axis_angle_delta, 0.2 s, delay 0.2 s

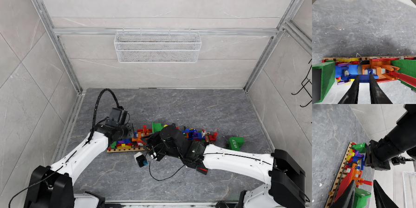R 230 107 211, 43 76 -50, 51 25 82, 37. L 326 192 141, 52 -19 -83, 5 -97 25, 21. Camera -120 65 888, 64 -1 -77, 0 -100 1

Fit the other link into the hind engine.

right position: 0.0 0.0 0.0; gripper: 3.8
left position: 0.2 0.5 -0.1; rotation: 0.65 0.43 0.63 2.4; gripper: 1.0
